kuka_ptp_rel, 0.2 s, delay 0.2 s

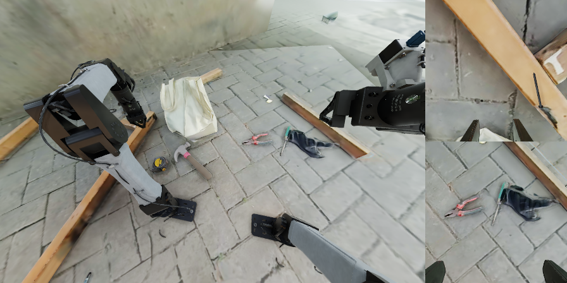R joints -12 78 102 -86 -5 -10, 277 -255 305, 48 -1 -88, -1 -100 1, 92. L joints 31 121 107 -81 -10 -102, 320 434 111, -15 11 -98, 74 68 -3, 33. Camera 53 1 551, 44 16 -89, 17 -98 -9

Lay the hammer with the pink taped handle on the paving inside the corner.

L: PTP_REL {A1 -2.90, A2 -5.64, A3 -7.29, A4 2.29, A5 0.59, A6 5.21}
L: GRIP(41.3)
